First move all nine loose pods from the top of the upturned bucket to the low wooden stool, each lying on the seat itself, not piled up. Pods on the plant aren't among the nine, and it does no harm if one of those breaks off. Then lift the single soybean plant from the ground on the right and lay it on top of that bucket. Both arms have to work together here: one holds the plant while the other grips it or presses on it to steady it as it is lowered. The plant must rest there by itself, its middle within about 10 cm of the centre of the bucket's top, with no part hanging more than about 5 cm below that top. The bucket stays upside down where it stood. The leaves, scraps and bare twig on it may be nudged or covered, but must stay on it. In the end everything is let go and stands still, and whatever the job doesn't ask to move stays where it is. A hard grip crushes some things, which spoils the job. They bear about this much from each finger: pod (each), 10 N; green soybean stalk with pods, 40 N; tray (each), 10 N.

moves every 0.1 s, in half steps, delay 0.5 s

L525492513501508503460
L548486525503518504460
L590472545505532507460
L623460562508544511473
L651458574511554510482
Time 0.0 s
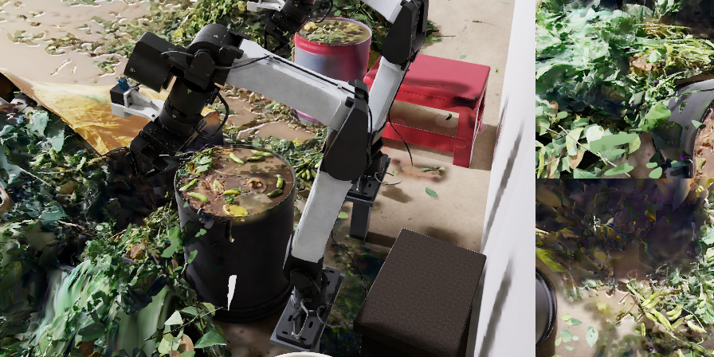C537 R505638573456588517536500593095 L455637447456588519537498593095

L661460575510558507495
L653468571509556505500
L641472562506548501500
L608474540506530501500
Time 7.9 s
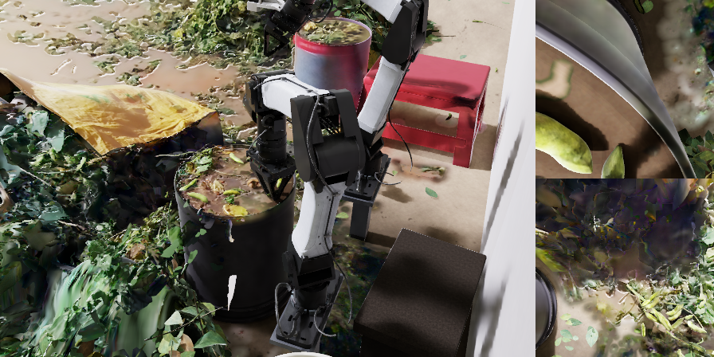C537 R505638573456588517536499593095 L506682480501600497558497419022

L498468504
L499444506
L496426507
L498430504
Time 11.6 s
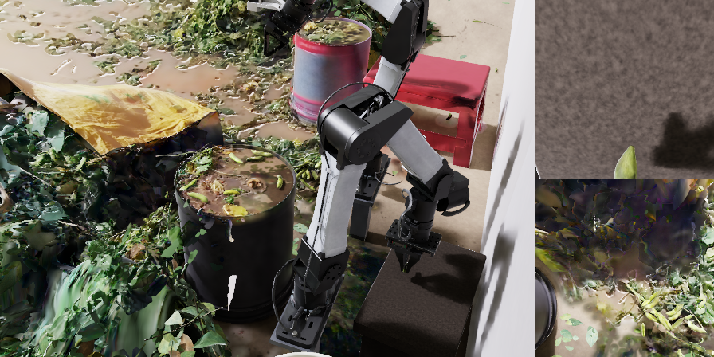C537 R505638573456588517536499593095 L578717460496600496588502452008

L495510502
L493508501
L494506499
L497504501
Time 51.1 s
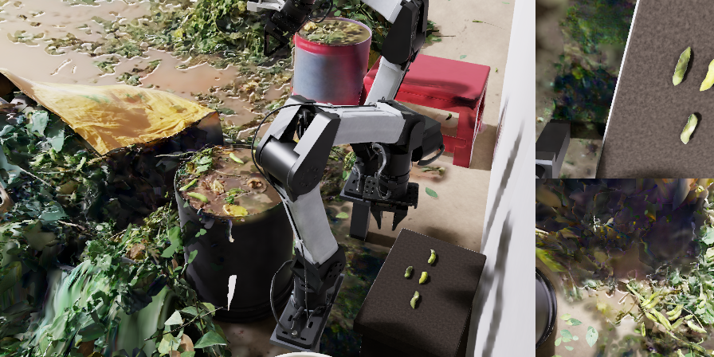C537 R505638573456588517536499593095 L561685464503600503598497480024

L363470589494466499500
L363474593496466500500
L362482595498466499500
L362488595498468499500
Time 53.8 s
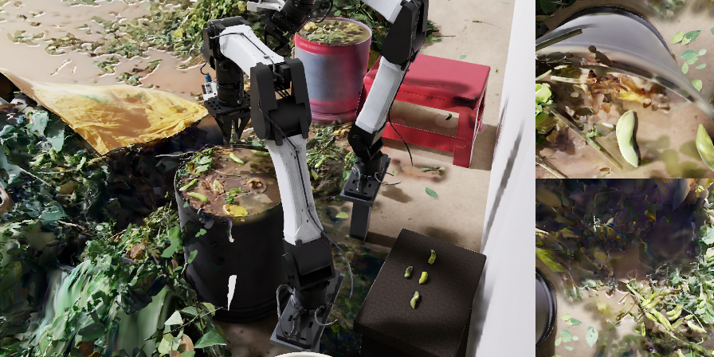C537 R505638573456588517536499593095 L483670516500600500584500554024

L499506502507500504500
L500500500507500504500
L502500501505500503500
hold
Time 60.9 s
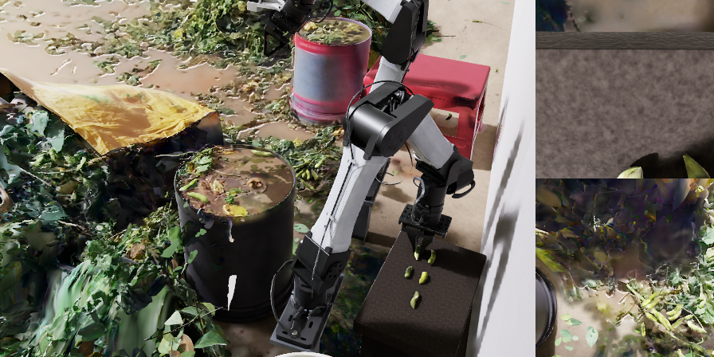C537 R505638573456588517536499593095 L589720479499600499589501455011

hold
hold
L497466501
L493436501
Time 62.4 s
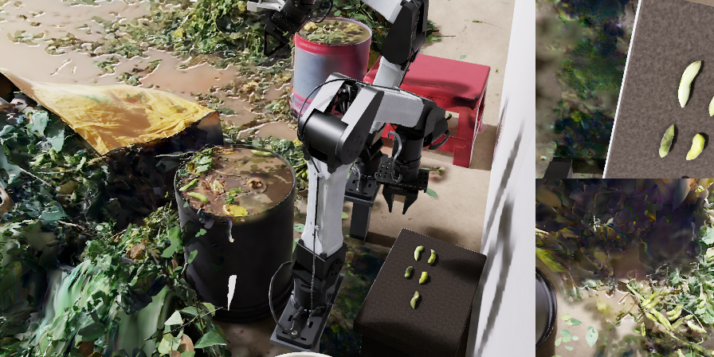C537 R505638573456588517536499593095 L570690481502600502597499476025

L327448477495434502500
L329456483497438501500
L330460484500442500500
L330472488498448499500
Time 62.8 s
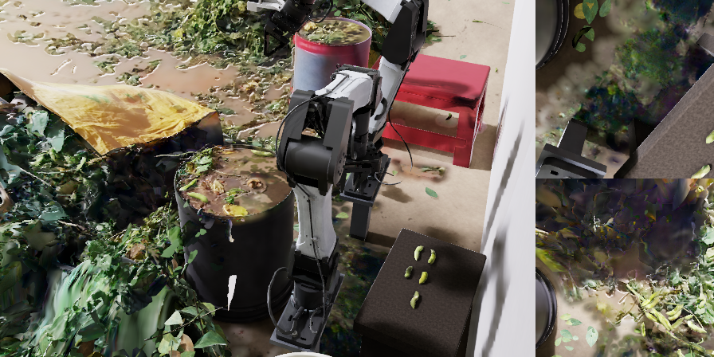C537 R505638573456588517536499593095 L542678481500600502598499519025

L328480492498452499500
L334486494500460500500
L339488497502466501500
L368490499501476503500
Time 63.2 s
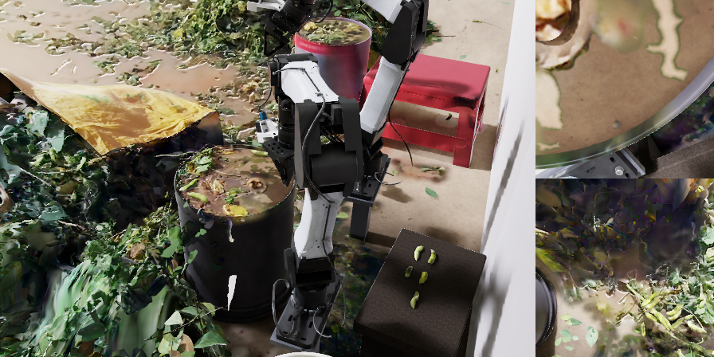C537 R505638573456588517536499593095 L512671479500600500579500561025

L391492502503484504500
L436492501503496504500
L467490499
L485488499
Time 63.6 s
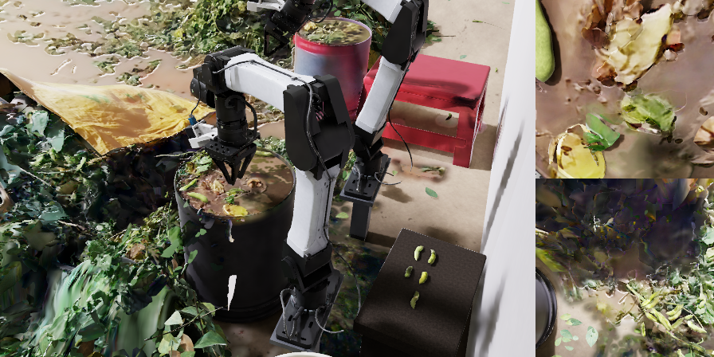C537 R505638573456588517536499593095 L483670478502600498555501583025

L489486499
L489486499
L489486499
L492488498
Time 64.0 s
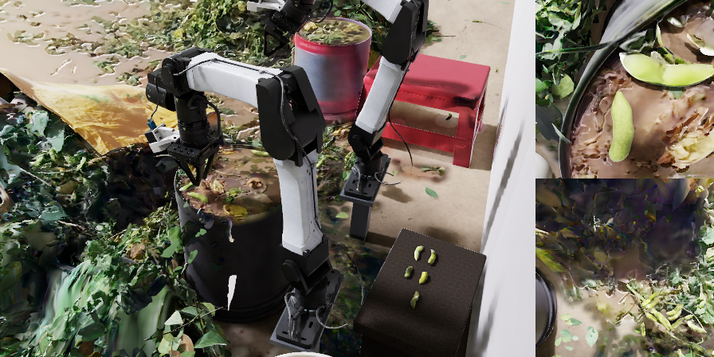C537 R505638573456588517536499593095 L468671478502600498546501589025

L496494495
L499498497
hold
hold
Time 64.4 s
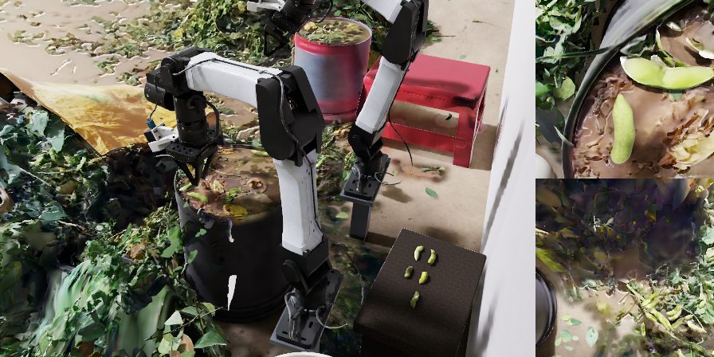C537 R505638573456588517536499593095 L467670479501600499547500588025

hold
L498518504502498501500
L494536511503496504500
L497550510
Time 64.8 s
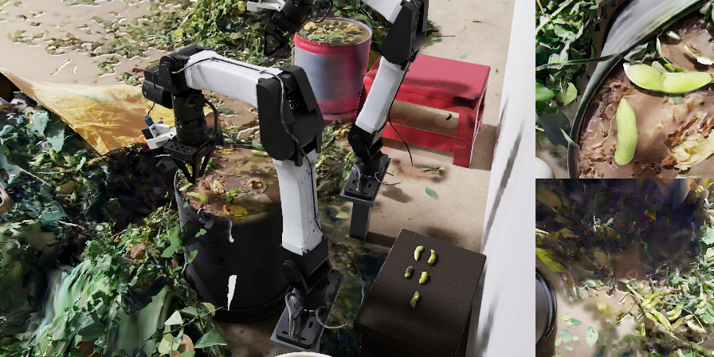C537 R505638573456588517536499593095 L466669478501600499547500588025

L499554506
L498544508
L498536508504496505500
L501526507504498505500
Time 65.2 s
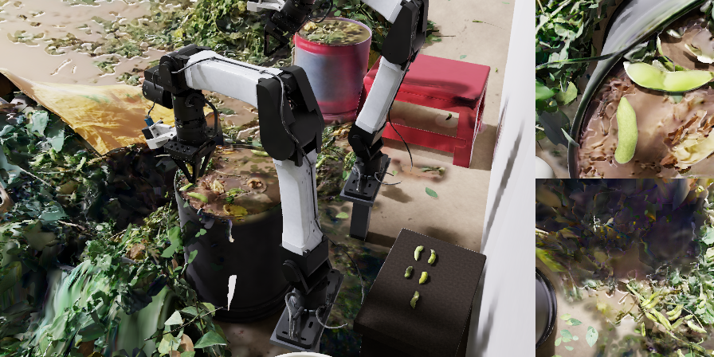C537 R505638573456588517536499593095 L466670478501600499547500588025

L503524504503498504500
L504516505
L503508504
L502504505
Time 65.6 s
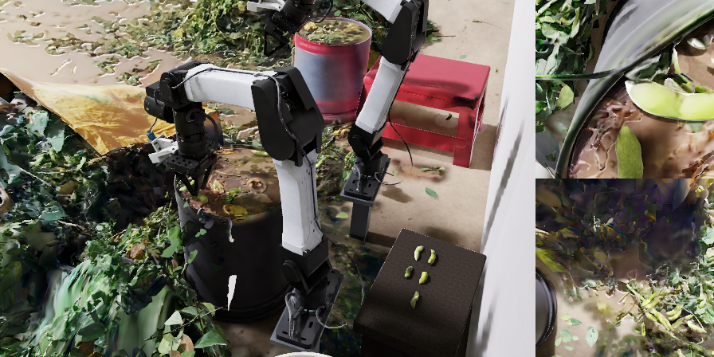C537 R505638573456588517536499593095 L467679478502600498547501588025

L503502504
L504502505
L505502503
L504502502
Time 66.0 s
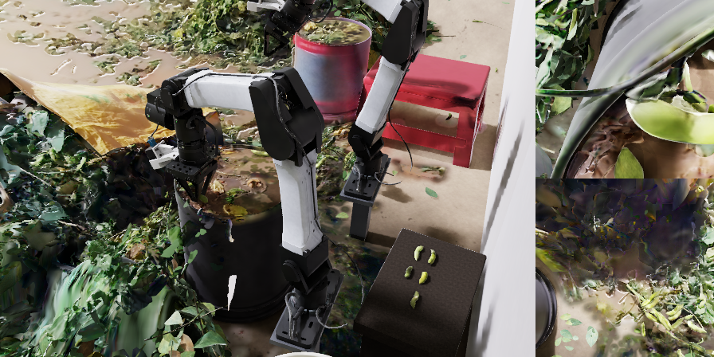C537 R505638573456588517536499593095 L467681478502600498547501588025

hold
hold
hold
hold
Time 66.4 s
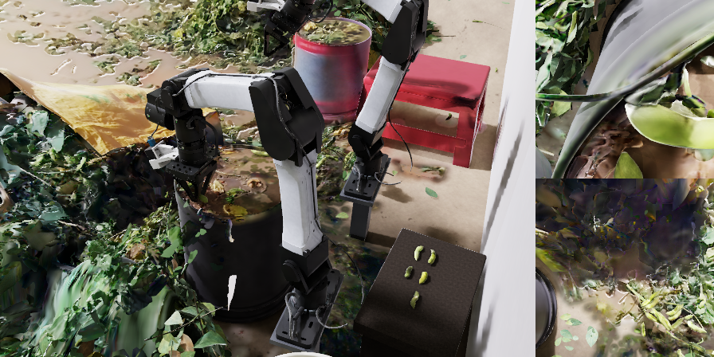C537 R505638573456588517536499593095 L467682478502600498547501589025

hold
hold
hold
L502500501500500500486
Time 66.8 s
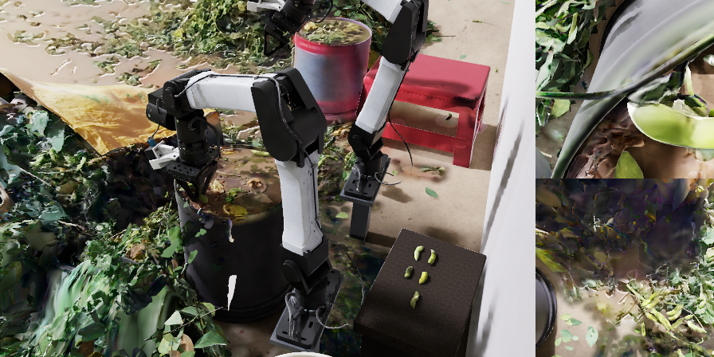C537 R505638573456588517536499593095 L467682478501600499546500589025

L500500500500500500486
L500500500500500500492
hold
hold
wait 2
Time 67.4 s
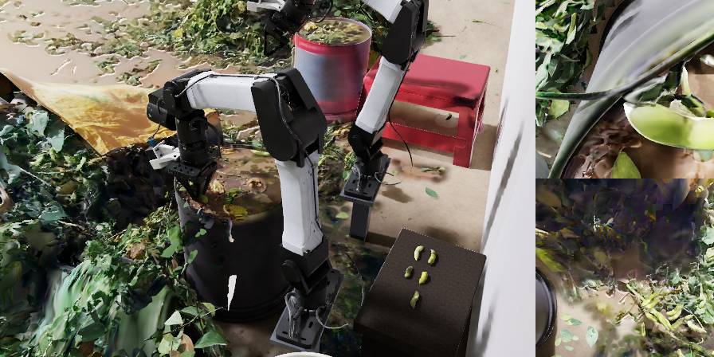C537 R505638573456588517536499593095 L467682478501600499546500589016

hold
L500486500
L500472500
L500448500
L500426500
L501430498
L508444493
L512470490495500493500
L510486489495500493500
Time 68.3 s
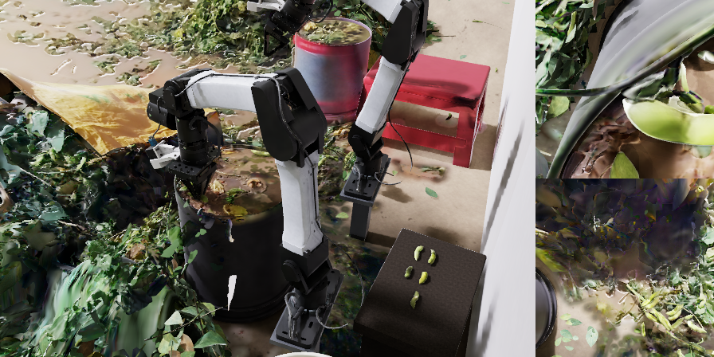C537 R505638573456588517536499593095 L467680478501600499546500589012

L507496495495500493500
L504498497496500495500
hold
hold
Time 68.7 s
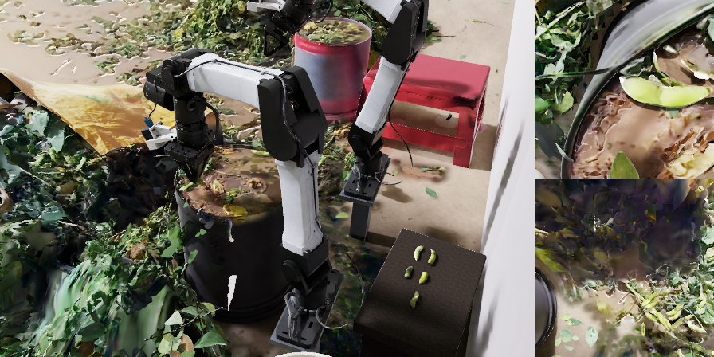C537 R505638573456588517536499593095 L466670479498600501546500589012

hold
hold
L500504500
hold
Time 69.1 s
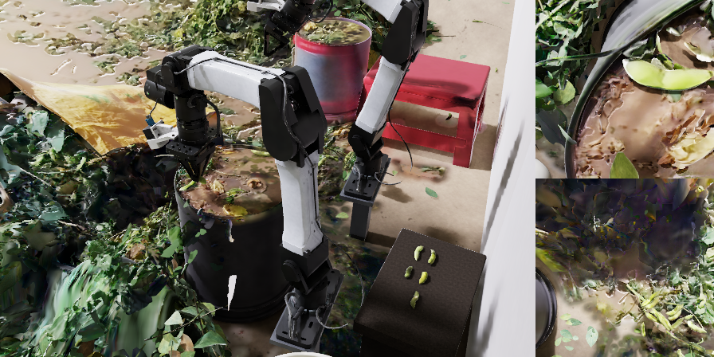C537 R505638573456588517536499593095 L467669478500600500546500589012

hold
hold
hold
hold
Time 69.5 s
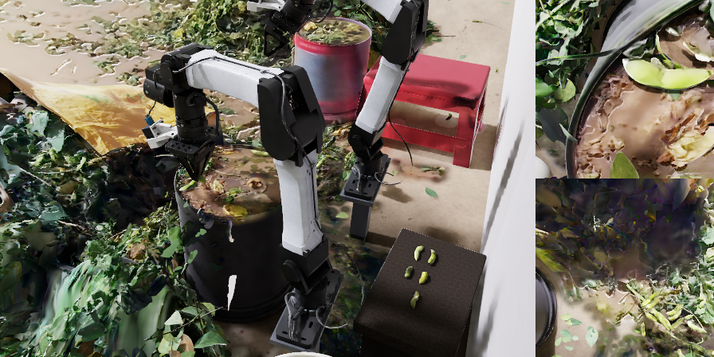C537 R505638573456588517536499593095 L467669478501600499546500589012

L526498502500504500500
L553496507500510500500
L602496508500524500500
L638494504502532501500
L659494497504544502500
L667496492504548502500
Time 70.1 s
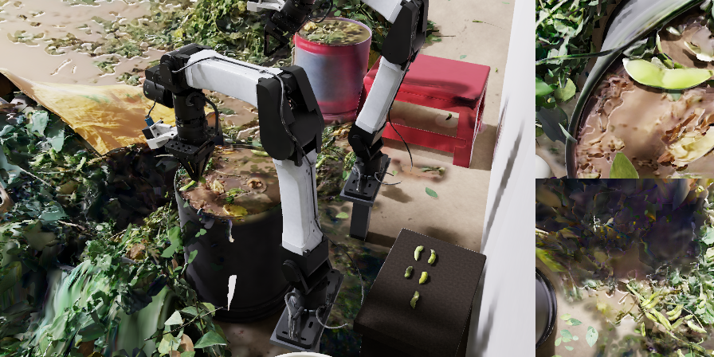C537 R505638573456588517536499593095 L467669479501600499546500589012

L667508483500556500500
L666518476498558499500
L663528463498562499500
L658534456498564499500
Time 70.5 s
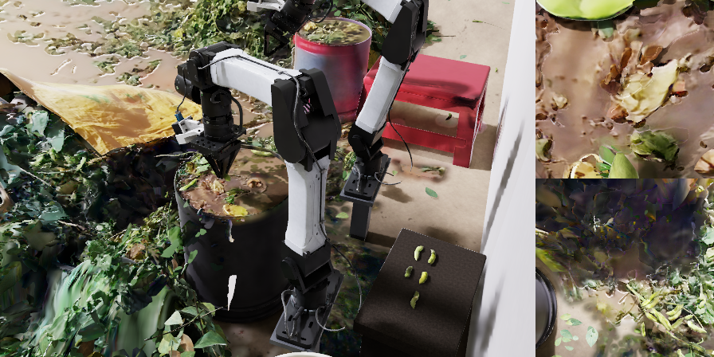C537 R505638573456588517536499593095 L483669481501600498559501581012

L652542451500564500500
L646550450503562499500
L640564447503560499500
L636570447505558498500
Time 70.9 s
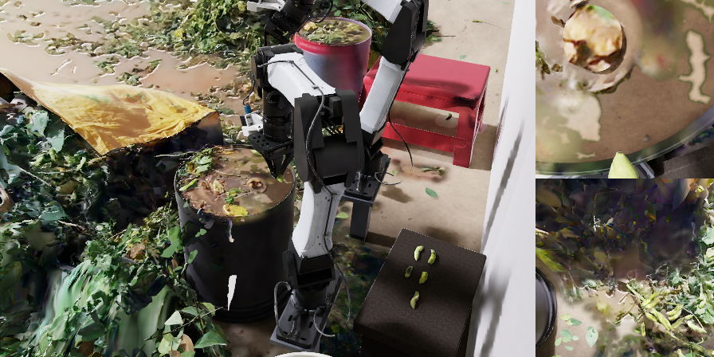C537 R505638573456588517536499593095 L512669481500600499584500554012

L629584443506554497500
L623594442507552495500
L610614440505546494500
L604624444506542492500
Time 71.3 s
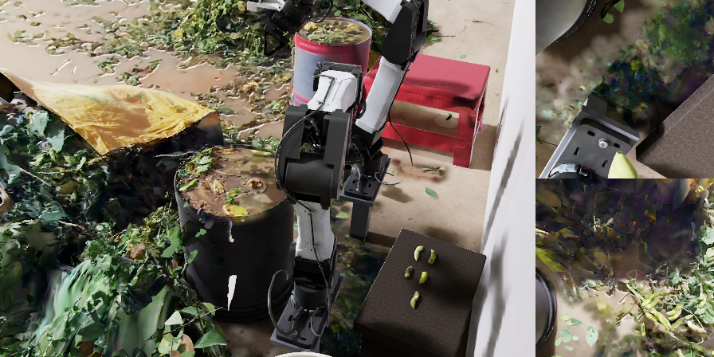C537 R505638573456588517536499593095 L541677470498600496600502508012

L586630452506532489500
L573630459506524488500
L553608476506512485500
L542588488507502483500
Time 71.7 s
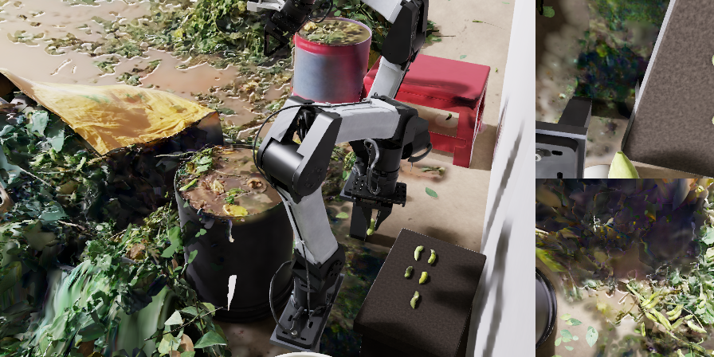C537 R505638573456588517536499593095 L558689459495600496597504475012

L532562499507498483500
L524548501505498487500
L514532503503498490500
L508520502502498492500
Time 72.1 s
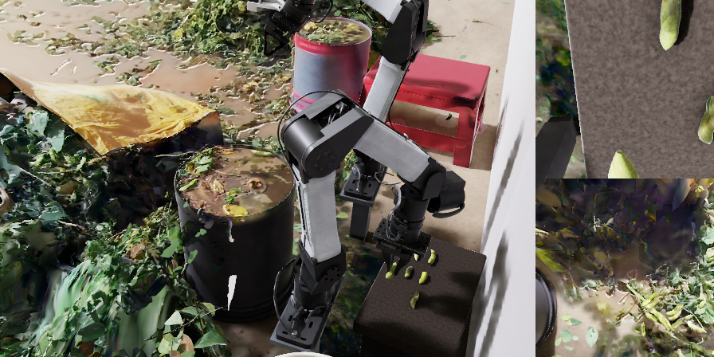C537 R505638573456588517536499593095 L568709449492600497589506454012

L502512501
L496508498
L493508496
L491508495
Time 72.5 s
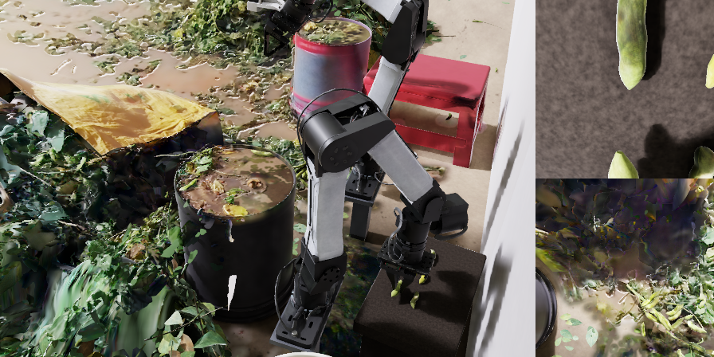C537 R505638573456588517536499593095 L572719448497600499589502454012

L493506496
hold
hold
hold
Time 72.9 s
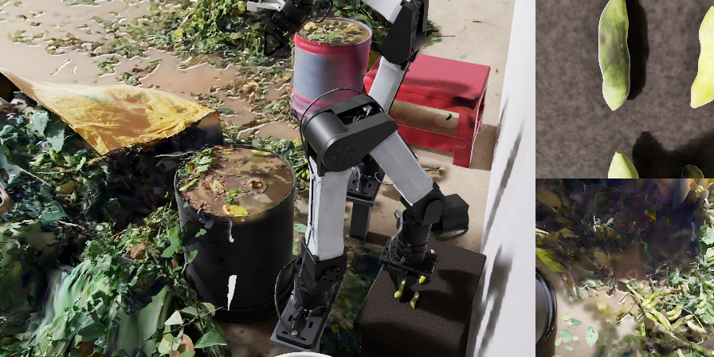C537 R505638573456588517536499593095 L574719448499600500589501454012

hold
hold
L500498500500500500514
L500498500500500500514
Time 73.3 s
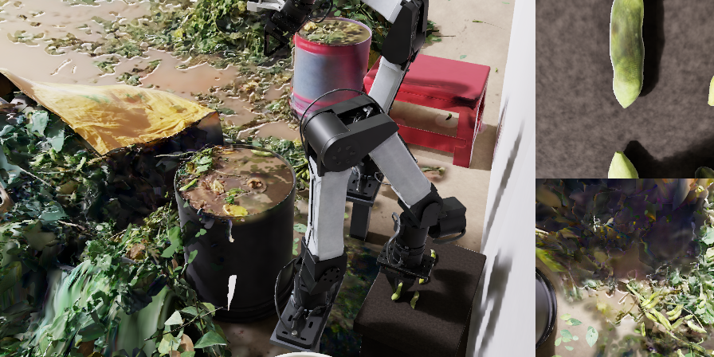C537 R505638573456588517536499593095 L572720448499600499589501455012

L500500500502500501508
L500498500
L500500500
hold
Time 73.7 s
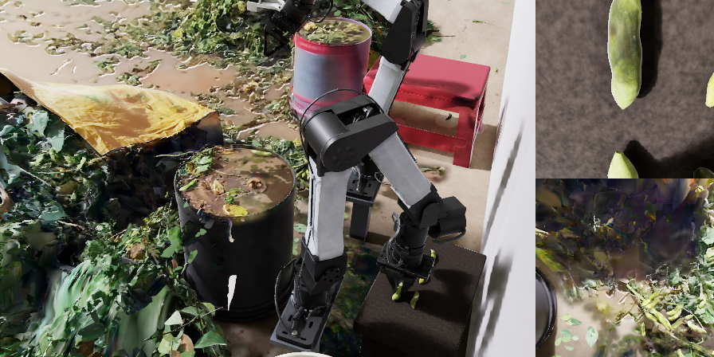C537 R505638573456588517536499593095 L573720448499600500589501455015

L495468504
L495438509
L478392529
L464364547499504502500
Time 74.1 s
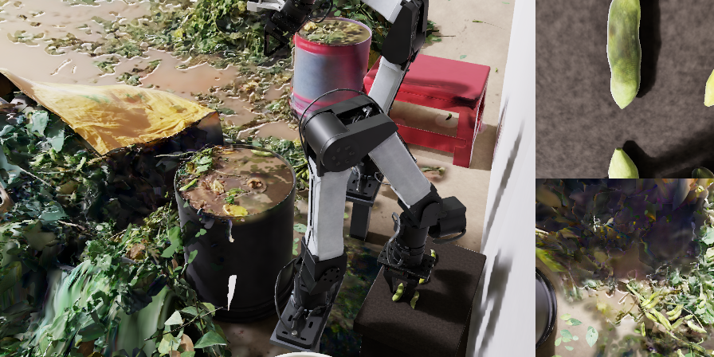C537 R505638573456588517536499593095 L573720448499600500589501455025

L424358564498506508500
L392366565495512513500
L362386561491518518500
L351398557489524517500
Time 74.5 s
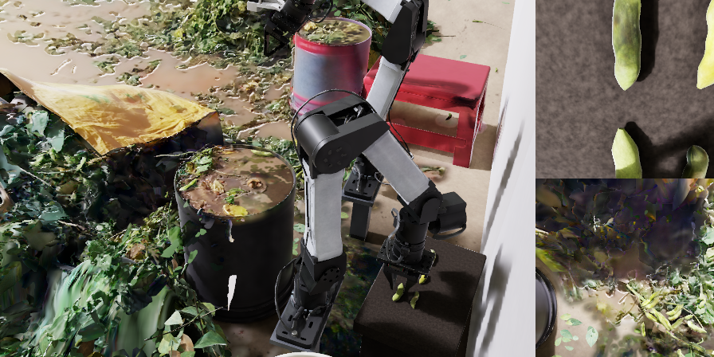C537 R505638573456588517536499593095 L573713449502600501589499455025

L344412552490530515500
L345420550490534511500
L343430546492536507500
L341438546493538505500
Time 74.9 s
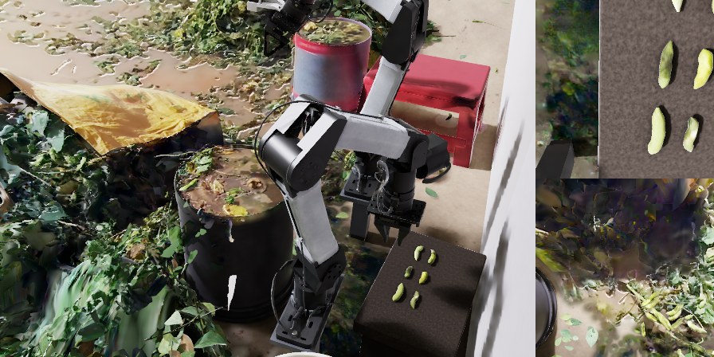C537 R505638573456588517536499593095 L565693462505600504592497460025

L338452542491542504500
L338462542492542503500
L336472538493542501500
L333476535496540500500
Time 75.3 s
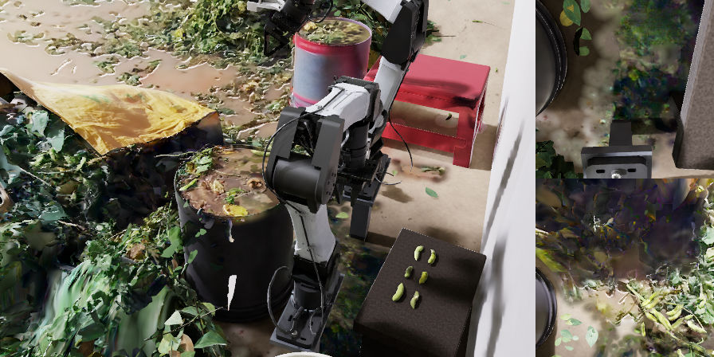C537 R505638573456588517536499593095 L541678474501600503592500461025

L331484529496538500500
L329490526498536499500
L333498517498532499500
L337504510498530499500
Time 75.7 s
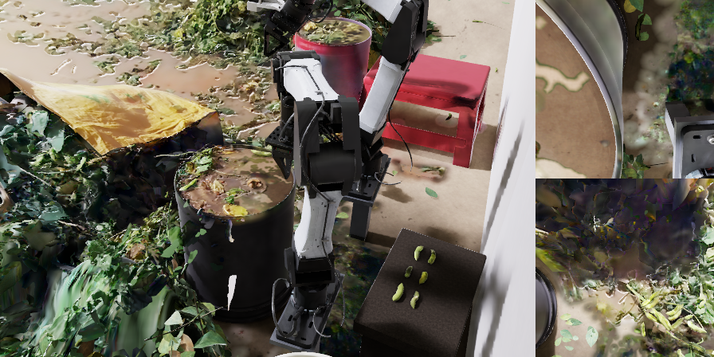C537 R505638573456588517536499593095 L513670482500600501590501456025

L367506505497526496500
L394508501497522496500
L443506497497518496500
L476504494497514496500
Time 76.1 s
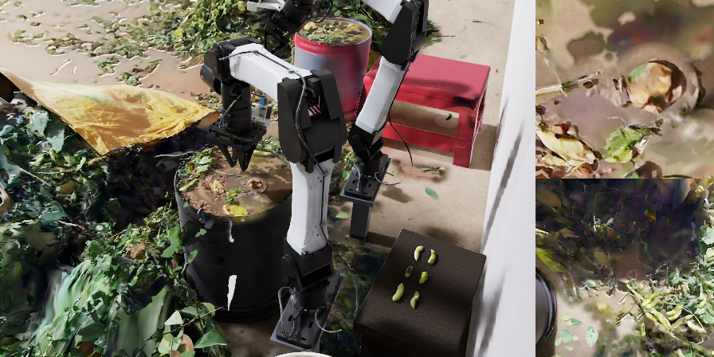C537 R505638573456588517536499593095 L481668488499600500586501448025

L496502495497510494500
L497502496497508496500
L495502497497504496500
L495504497497504496500
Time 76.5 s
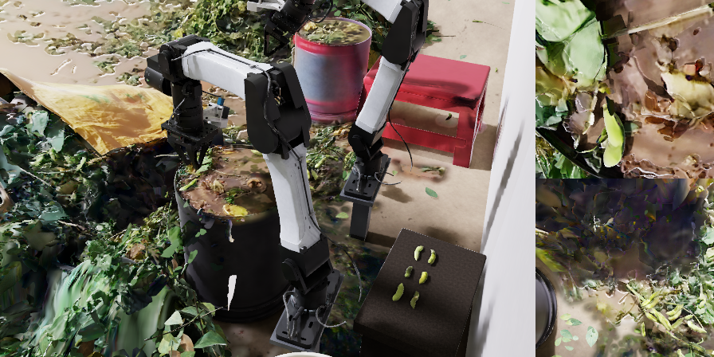C537 R505638573456588517536499593095 L461669489498600500582501443025

L495504497
L496504498
hold
hold
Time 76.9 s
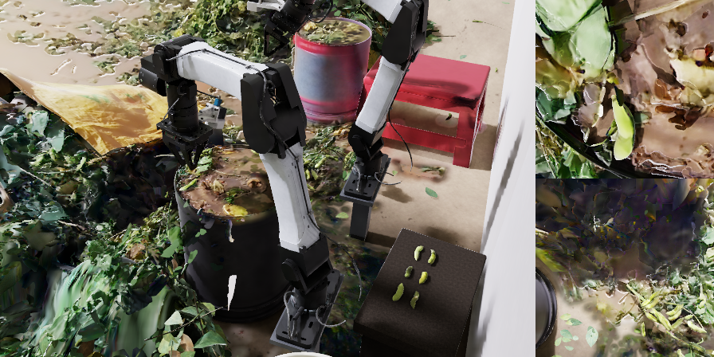C537 R505638573456588517536499593095 L461669488499600500580501440025

hold
hold
hold
hold
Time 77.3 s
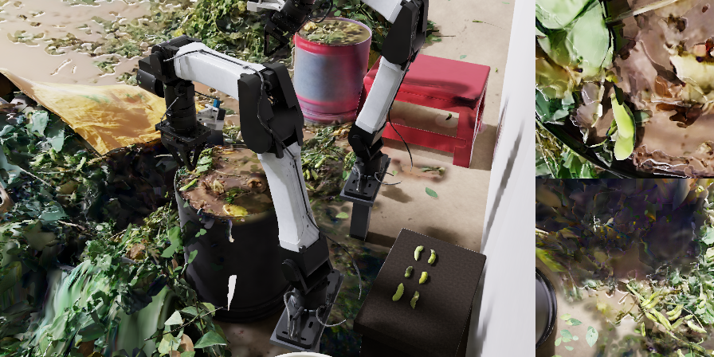C537 R505638573456588517536499593095 L460669488500600499579499439025

L498520504504498502500
L496538507505496503500
L498550504505496503500
L497544505504496505500
L496530507508496506500
L496522507508496506500
L500518504506498505500
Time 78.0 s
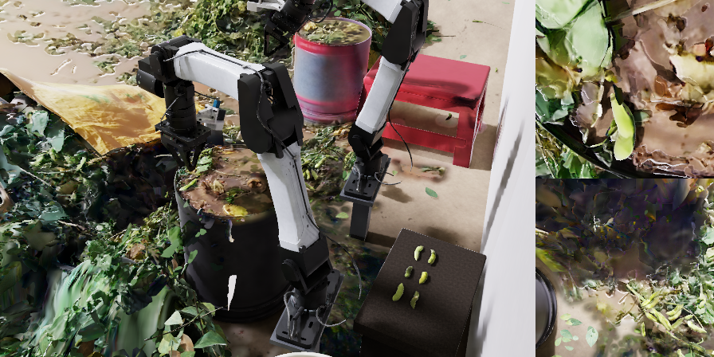C537 R505638573456588517536499593095 L461672488501600498579498439025

L502514501506496505500
L502506501506496505500
L502500501506498505500
L502500501505498503500
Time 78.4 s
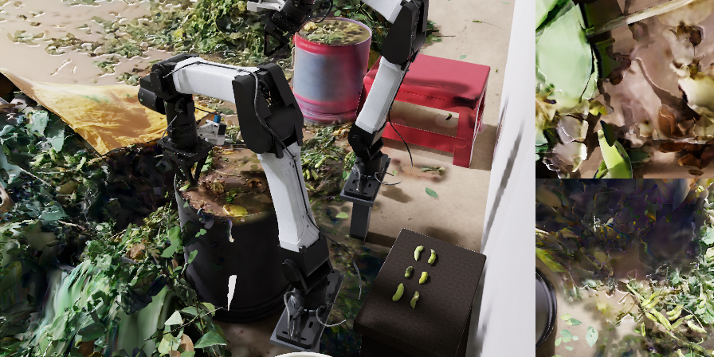C537 R505638573456588517536499593095 L461679487503600496579495439025

L502498501505498503500
L502500501505496503500
L502500501505498503500
L502498501
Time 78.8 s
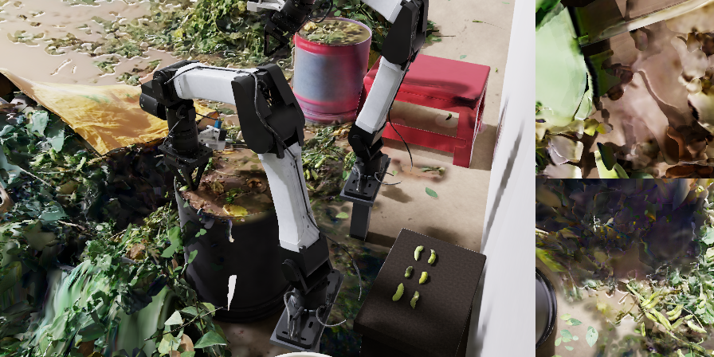C537 R505638573456588517536499593095 L461682487502600497579496439025

L502498501
hold
L502498501500498500486
L501498503500498500486
L502498501500500500492
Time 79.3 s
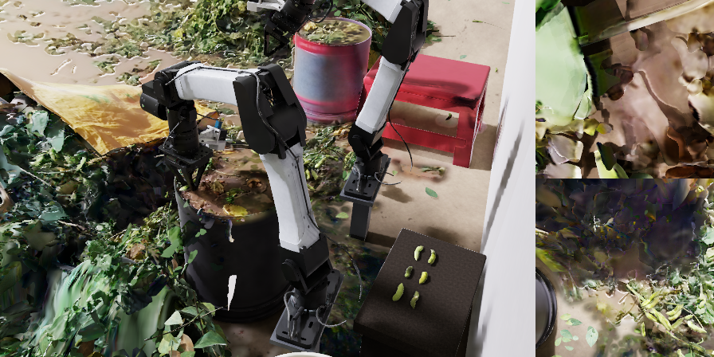C537 R505638573456588517536499593095 L461682487501600498579498439025

hold
hold
hold
hold
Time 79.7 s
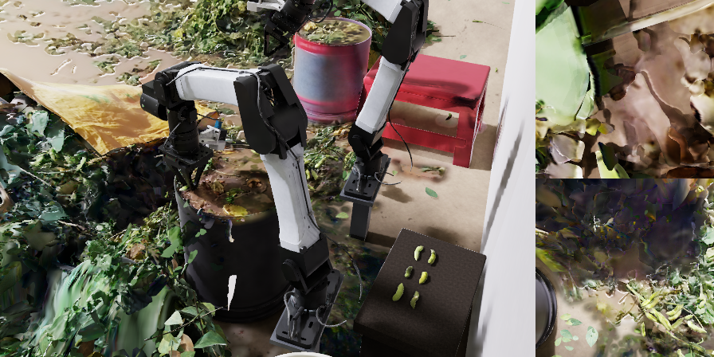C537 R505638573456588517536499593095 L461682487501600499580499440016

hold
L502484501
L502470501
L502446501
L501428503
L504434500
L509450496
L512478490493500492500
